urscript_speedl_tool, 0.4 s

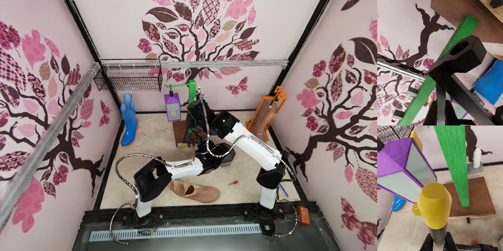R 15 546 497, -31 59 75, 94 30 16, 11. L 73 699 481, -23 21 95, -79 54 -31, 10. Camera 911, 0 77 64, 100 0 0

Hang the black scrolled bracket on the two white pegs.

speedl(in_tool([0.000, 0.000, 0.001, 0.00, 0.00, 0.01]), a=5) # right
rq_move(255) # right
speedl(in_tool([0.008, -0.004, -0.009, 0.03, 0.01, 0.01]), a=5) # left
rq_move(180) # left
